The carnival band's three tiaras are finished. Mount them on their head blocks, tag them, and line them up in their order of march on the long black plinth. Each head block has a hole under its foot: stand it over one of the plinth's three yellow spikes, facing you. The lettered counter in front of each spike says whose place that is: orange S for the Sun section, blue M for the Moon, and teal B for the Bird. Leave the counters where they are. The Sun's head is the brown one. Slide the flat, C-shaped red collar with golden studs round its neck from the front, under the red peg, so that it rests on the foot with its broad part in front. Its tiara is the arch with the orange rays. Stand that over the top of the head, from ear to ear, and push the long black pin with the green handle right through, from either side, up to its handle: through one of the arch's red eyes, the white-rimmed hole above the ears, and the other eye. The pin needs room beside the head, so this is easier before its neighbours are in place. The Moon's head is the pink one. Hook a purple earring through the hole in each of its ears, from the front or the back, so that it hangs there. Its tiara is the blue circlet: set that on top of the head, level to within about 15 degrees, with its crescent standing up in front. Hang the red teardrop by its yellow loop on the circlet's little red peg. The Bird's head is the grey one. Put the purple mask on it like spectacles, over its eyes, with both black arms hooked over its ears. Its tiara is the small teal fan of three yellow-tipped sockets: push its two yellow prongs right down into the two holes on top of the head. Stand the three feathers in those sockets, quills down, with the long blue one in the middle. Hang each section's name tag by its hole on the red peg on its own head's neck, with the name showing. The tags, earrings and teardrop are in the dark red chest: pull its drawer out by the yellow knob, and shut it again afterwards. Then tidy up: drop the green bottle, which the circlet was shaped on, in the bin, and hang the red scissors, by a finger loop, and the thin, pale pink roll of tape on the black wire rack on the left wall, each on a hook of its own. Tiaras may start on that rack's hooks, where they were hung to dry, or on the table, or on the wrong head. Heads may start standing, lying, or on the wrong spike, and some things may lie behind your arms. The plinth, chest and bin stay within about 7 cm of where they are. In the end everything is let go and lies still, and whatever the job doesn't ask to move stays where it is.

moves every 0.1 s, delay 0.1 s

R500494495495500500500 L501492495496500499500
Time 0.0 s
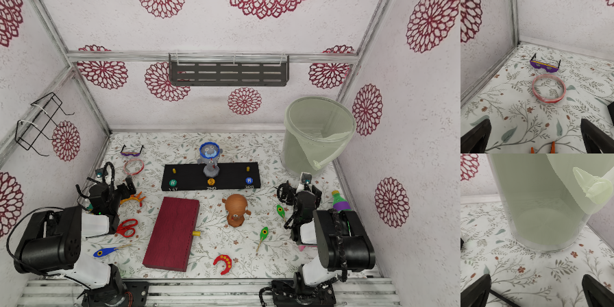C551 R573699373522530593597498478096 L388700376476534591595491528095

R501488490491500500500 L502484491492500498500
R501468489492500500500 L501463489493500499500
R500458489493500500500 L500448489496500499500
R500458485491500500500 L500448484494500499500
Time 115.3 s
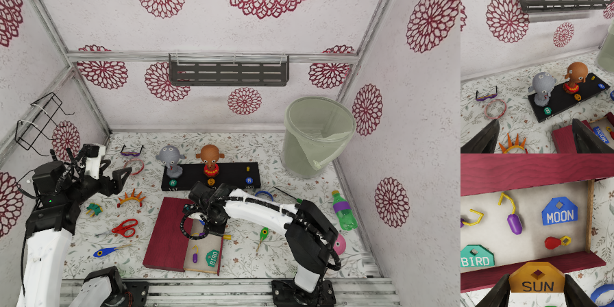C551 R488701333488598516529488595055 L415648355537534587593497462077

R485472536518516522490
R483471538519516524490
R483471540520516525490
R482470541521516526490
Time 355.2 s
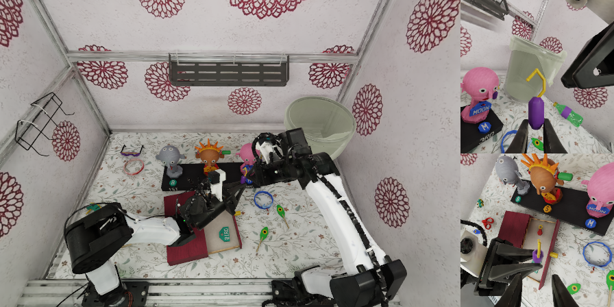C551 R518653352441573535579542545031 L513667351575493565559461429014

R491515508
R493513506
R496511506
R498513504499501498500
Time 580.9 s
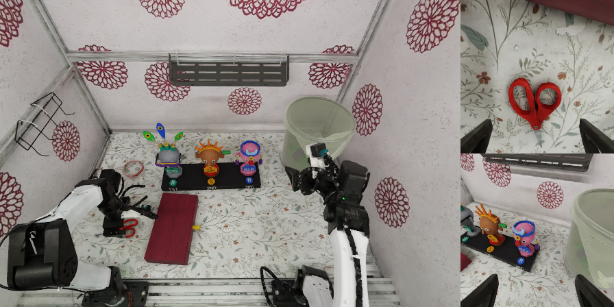C551 R555645357462534586592502540081 L403712334499600499516499401092

L499517509504497500500
L499514508503497500500
L500511506503497500500
L500509504502497500500
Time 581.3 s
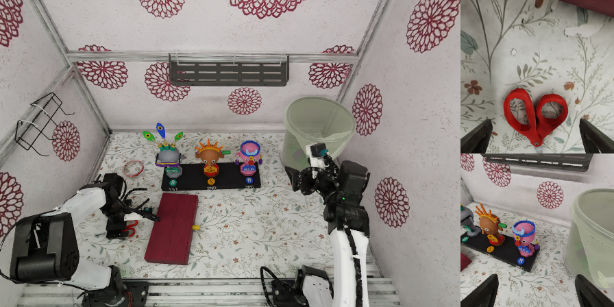C551 R555645357462534586592502540081 L402717335499600500517500401092

L500509502
L500509501501498500500
L500510500
L500508501500498500500
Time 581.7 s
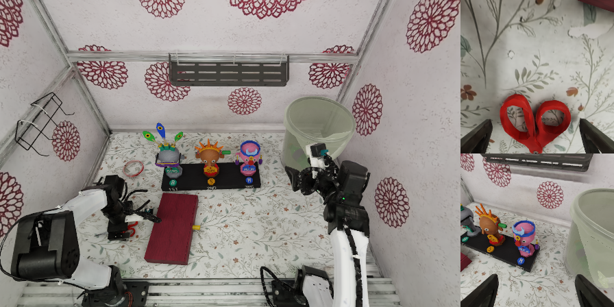C551 R555645357462534586592502540081 L403719335499600500518500402092

L499505502
L499503503
L499501503
L500501503
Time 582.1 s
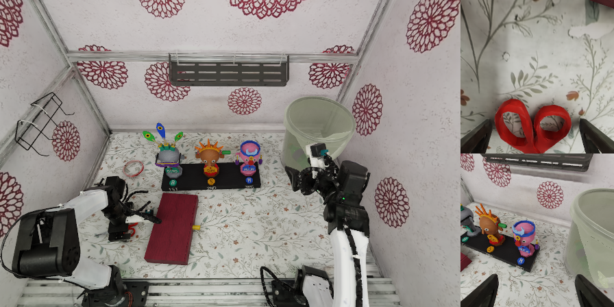C551 R555645357462534586592502540081 L403720335500600499518499402092

L500501502501498500469
L500501502501499500469
L499501501501499500484
L500501500500499500491
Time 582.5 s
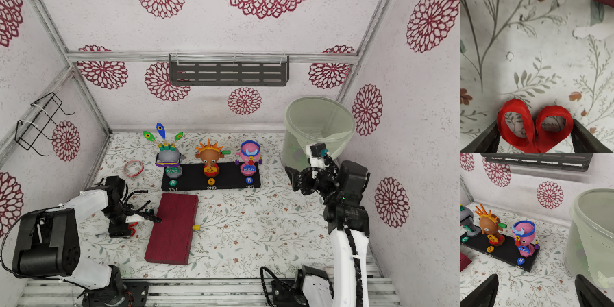C551 R555645357462534586592502540081 L403720335499600500519500402072

L500501500500500500491
L500501500500500500491
L500501499
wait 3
L501486497
L502472496498500499490
L499458500503496499490
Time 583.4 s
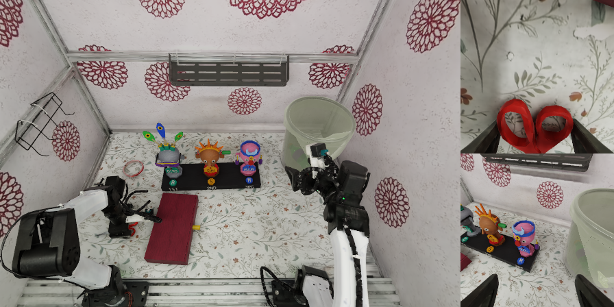C551 R555645357462534586592502540081 L403720334500600498519498402072

L497446507509492498490
L495445510515488497490
L493449510517485496490
L493455511518483495490
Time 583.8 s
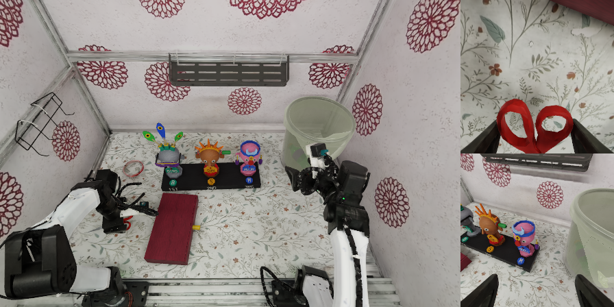C551 R555645357462534586592502540081 L400706336499599511528510405072

L494458514519482495490
L493459518521482494490
L493460521523482495490
L491460523524482495490
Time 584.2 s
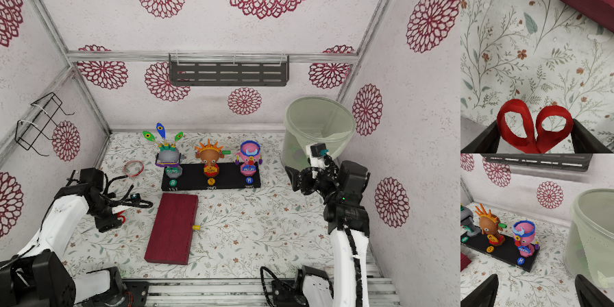C551 R555645357462534586592502540081 L397697337499597525546522414072

L491460526526482495490
L490462527526481495490
L490463527527481496490
L490465526527481496490
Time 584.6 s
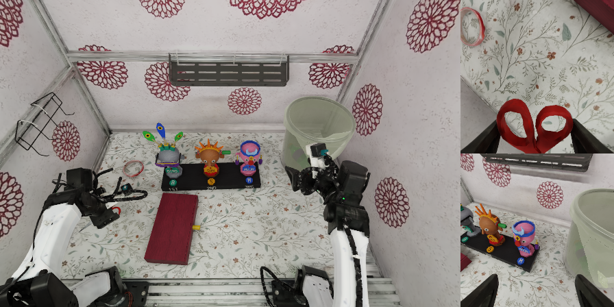C551 R555645357462534586592502540081 L394690341495590543561536430072

L488466526527481496490
L487464527527481497490
L487463528528481497490
L485461528529480498490
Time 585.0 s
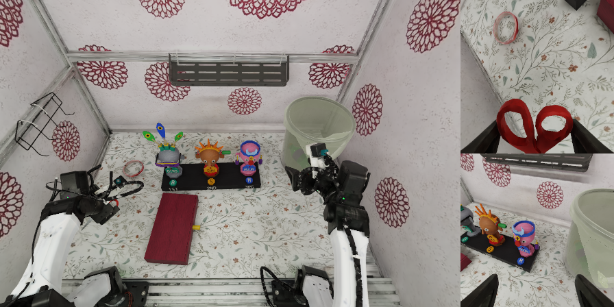C551 R555645357462534586592502540081 L392686345490582556574544450072

L484460527530479499490
L483457528530479499490
L484455528531479499490
L483453528531479499490
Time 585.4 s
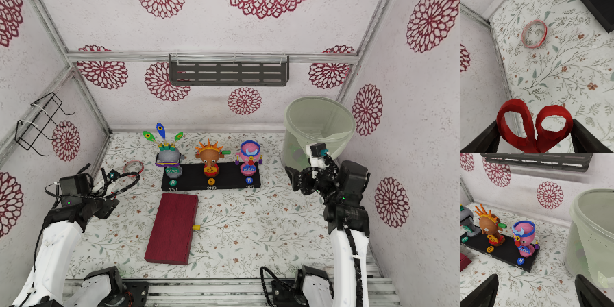C551 R555645357462534586592502540081 L389682349480571567583549473072

L483452526532478499490
L483451525533478499490
L482449524533478500490
L481447523534478500490
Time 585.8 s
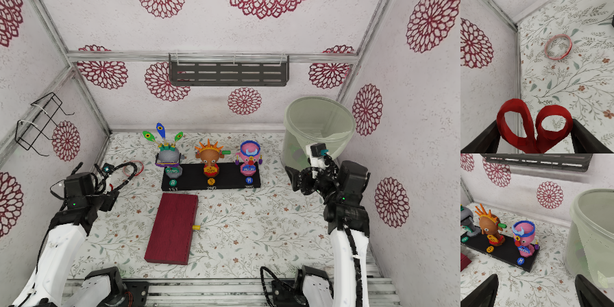C551 R555645357462534586592502540081 L387679354468559574587550498072

L481445523534477499490
L481447522534477499490
L481449520533477498490
L479449518533477498490
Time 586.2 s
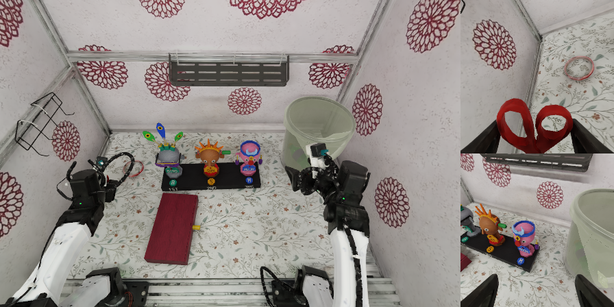C551 R555645357462534586592502540081 L384673359454544577585547524072

L479448517534477498490
L479447515534477499490
L480447514535477499490
L478446512535477498490
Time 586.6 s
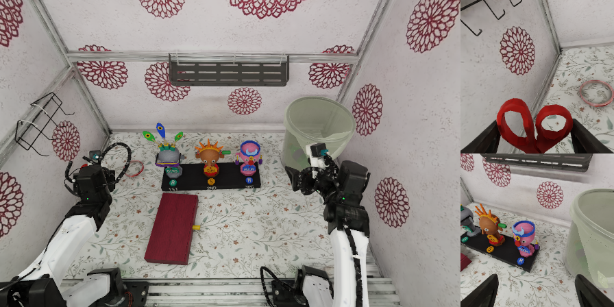C551 R555645357462534586592502540081 L379669364439531573578539549072

L477445510535477498490
L475443509536477498490
L476441508536479498490
L481444506532484499490
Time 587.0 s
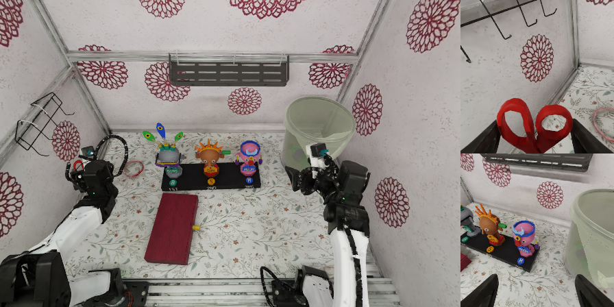C551 R555645357462534586592502540081 L373666368426519564567527569072

L482448503529486499490
L484452502526487500490
L483456502524488500490
L485460502521489500490
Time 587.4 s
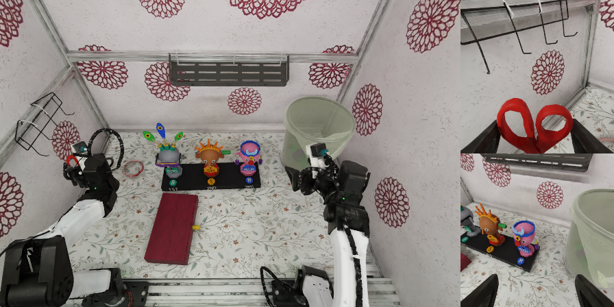C551 R555645357462534586592502540081 L370661370419511558559516579072

L487462501519491500490
L488463501518493500490
L488465501518493500490
L488467501517493500490
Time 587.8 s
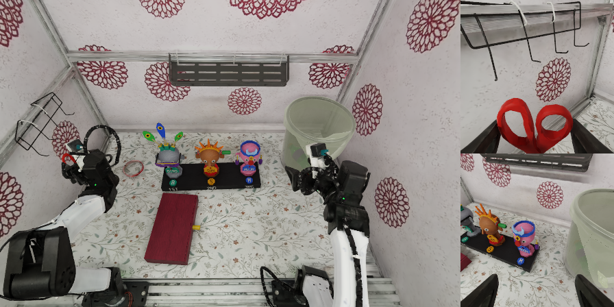C551 R555645357462534586592502540081 L367659371416508553554510584072

L490468501515494501490
L493469500514496501490
L495469499513497501490
L496470500512497501490
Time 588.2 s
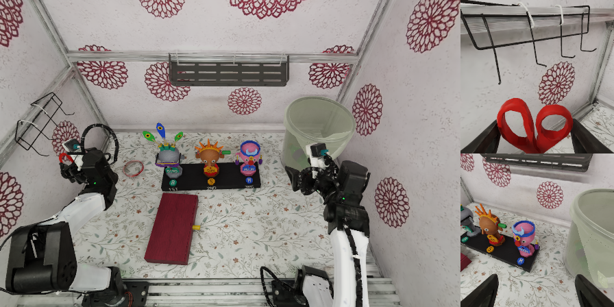C551 R555645357462534586592502540081 L365659371414507551551507585072

L497470500512498501490
L497470500512498501490
L497475500510498501490
L498484499507499501490
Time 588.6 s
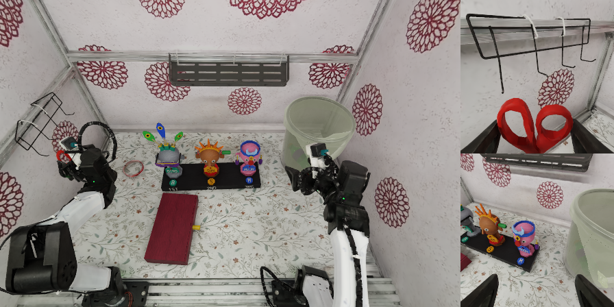C551 R555645357462534586592502540081 L365654372413503550550501587072

L499492498503499501490
L500497499
hold
hold
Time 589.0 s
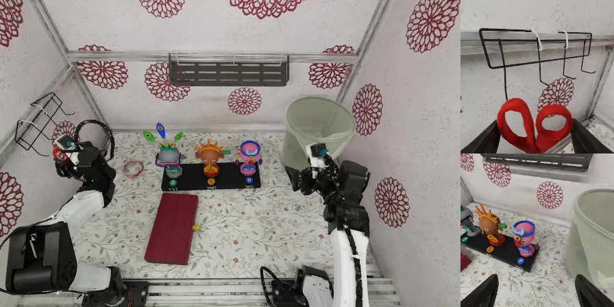C551 R555645357462534586592502540081 L364652371413500549549498587072

hold
L491500502497503500490
L481500504495505500490
L474499503496505501490
L476499505496505501490
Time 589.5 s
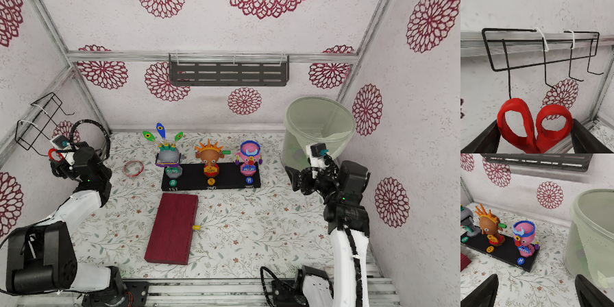C551 R555645357462534586592502540081 L358651370412501547547499588072

L482500507497505501490
L484500509498505500490
L490503510498505500490
L490508509497504500490
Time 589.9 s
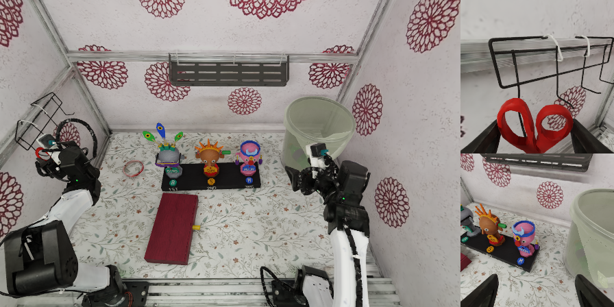C551 R555645357462534586592502540081 L351649370412500548548499588072

L491512509497503500490
L492511508498503500490
L495510507
L499510506499502500490
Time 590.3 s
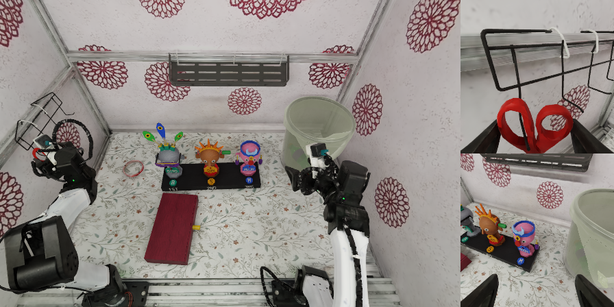C551 R555645357462534586592502540081 L348651371413501549549500587072

L500512505
L501515505
L501518504497502499490
L501518503497502499490
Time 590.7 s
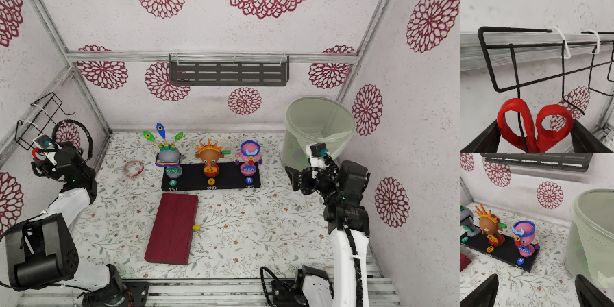C551 R555645357462534586592502540081 L348652372413500549549499587072

L501517503496502499490
L501516503497502499490
L501515503497502499490
L501515503497502499490
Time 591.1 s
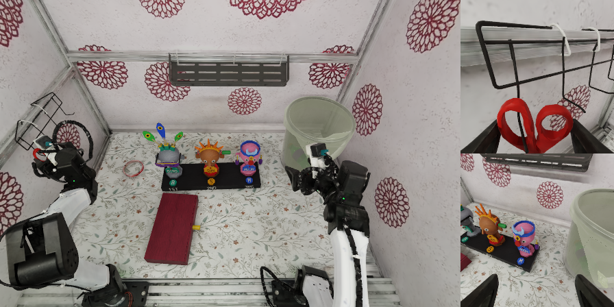C551 R555645357462534586592502540081 L348652371413500549549499587072

L502515503497502499490
L501513503497502499490
L501507502
hold
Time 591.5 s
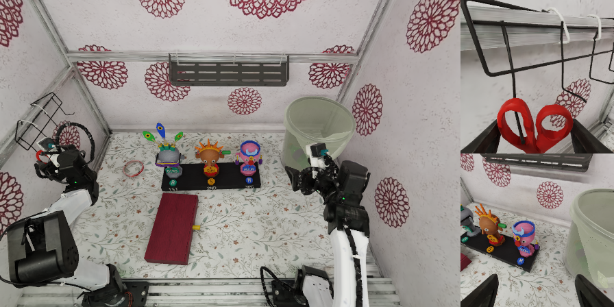C551 R555645357462534586592502540081 L348656372414502550550501586072

hold
hold
hold
L500499499500499500524
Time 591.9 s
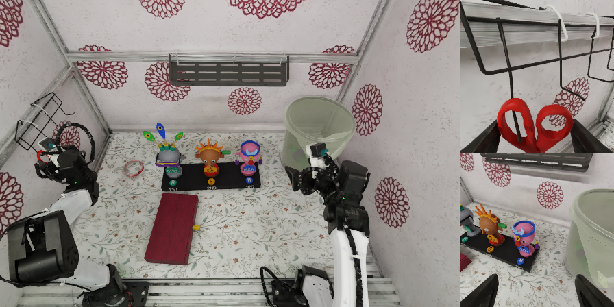C551 R555645357462534586592502540081 L349656372414502551551501586072

L500499499500499500524
L500499499500499500516
hold
hold
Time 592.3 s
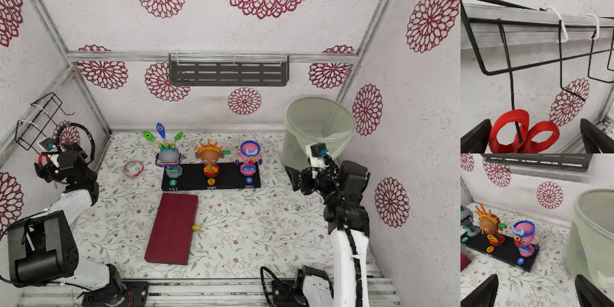C551 R555645357462534586592502540081 L349656372414502551551501586094

hold
hold
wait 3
L506502494
L513504489499497499500
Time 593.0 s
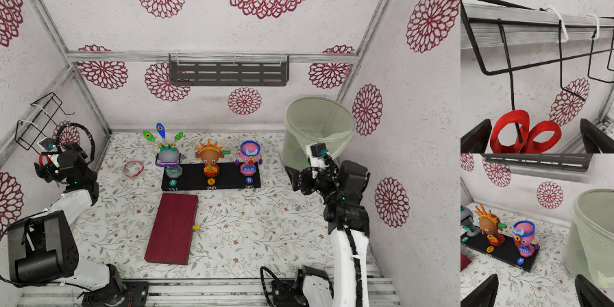C551 R555645357462534586592502540081 L348656372414502550550501586094

L524510482497496495500
L532513479496496492500
L534519479495494485500
L534528481492492480500
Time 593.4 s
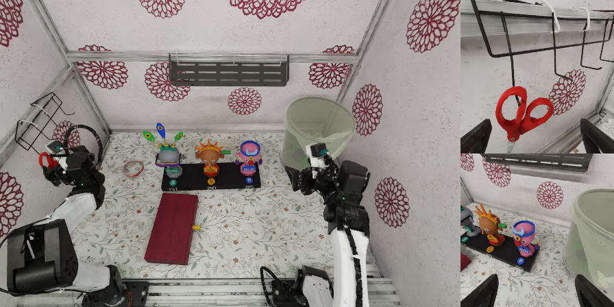C551 R555645357462534586592502540081 L358658368413508550550500587094

L522527486492493483500
L519525491492492482500
L518525493493492480500
L519525500493491477500
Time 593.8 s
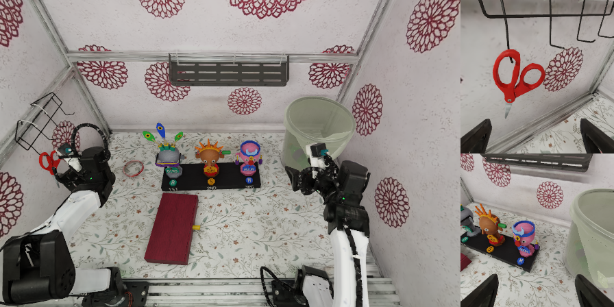C551 R555645357462534586592502540081 L366663367415527545546497589094

L521532504490492475500
L518541505487492474477
L518543504487493473477
L518542505487493473476
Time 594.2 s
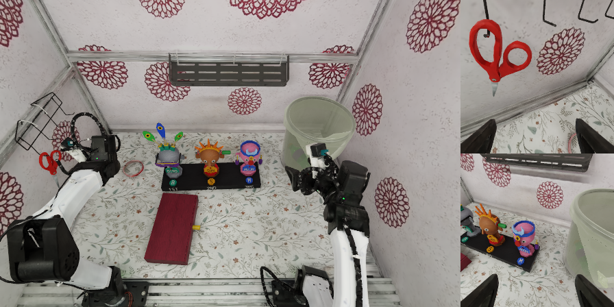C551 R555645357462534586592502540081 L372669373421548538539491592072

L518539506488493473488
L518538507487493472471
L518538507487493472477
L519537506487493472476
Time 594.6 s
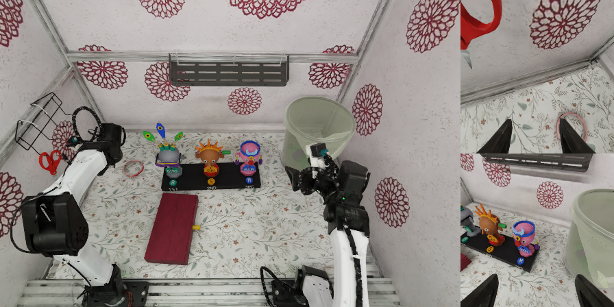C551 R555645357462534586592502540081 L377677381434569530532489594038

L518537504486493472488
L518537503486493472486
L519536503486493472492
L521537501486494472500
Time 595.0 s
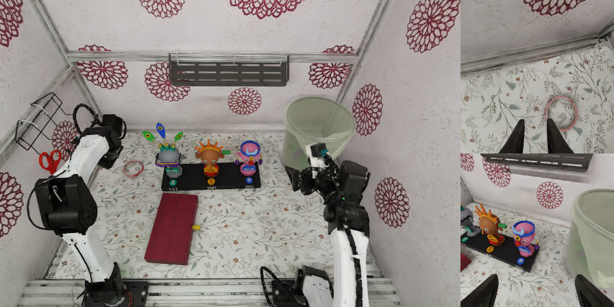C551 R555645357462534586592502540081 L381685388453585522524488596019

L522537501486494472500
L523538500485494472500
L522537499486494473500
L518529493487495479500
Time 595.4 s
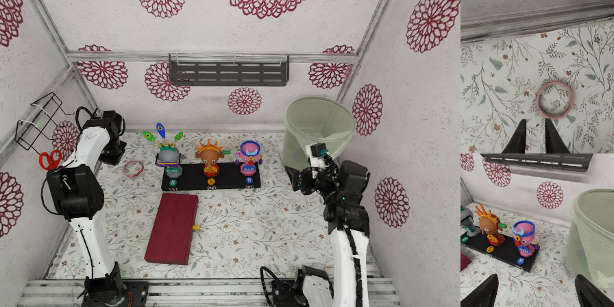C551 R555645357462534586592502540081 L385694394474596514517490598019

L517527489488495481500
L515523489489496484500
L513522492490496485500
L510523491490496487500
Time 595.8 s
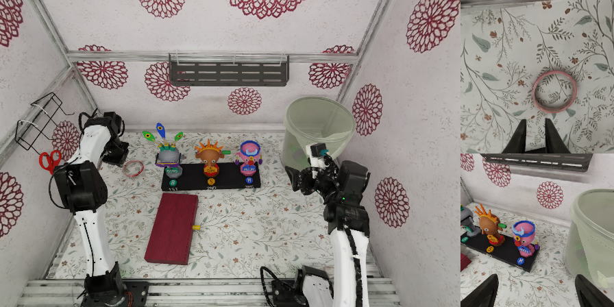C551 R555645357462534586592502540081 L389699396488599509513492599019

L509519489491497489500
L507516488491497492500
L505514489492497493500
L504515490492497494500
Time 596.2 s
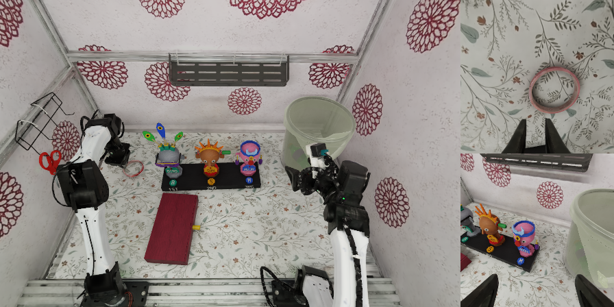C551 R555645357462534586592502540081 L390703397495600508511493599019

L503517489491497494500
L503517489491497494500
L503514489492497495500
L503511487492498496500
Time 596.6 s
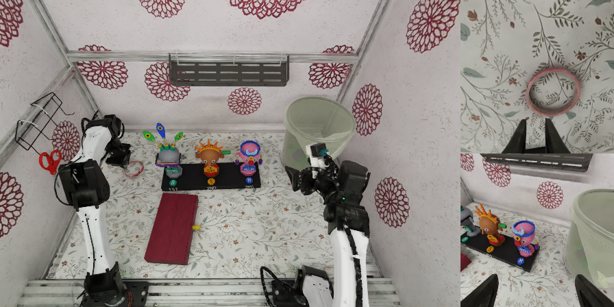C551 R555645357462534586592502540081 L390705398498600506510494599019

L503508487493498497500
L503508487493498497500
L503508487493498497500
L503508487493498497500
L502507488493498497500
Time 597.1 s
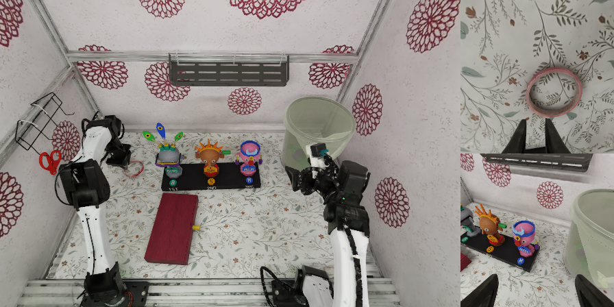C551 R555645357462534586592502540081 L390706397499600505509495599019

L502506490494499498500
L501503494497499499500
L501499497
L500498499
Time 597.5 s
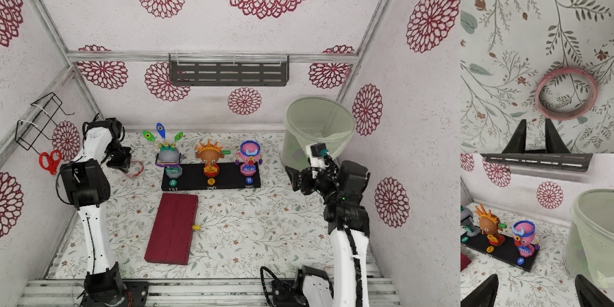C551 R555645357462534586592502540081 L390708395501600500508500600019

hold
hold
L500498500
L500497501
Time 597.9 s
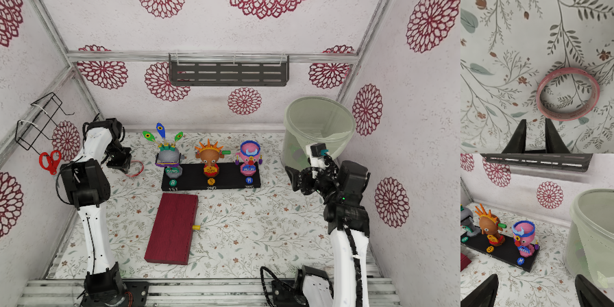C551 R555645357462534586592502540081 L391708394501600499508501600019

L500496501
L500496501
L500496501
L500495502
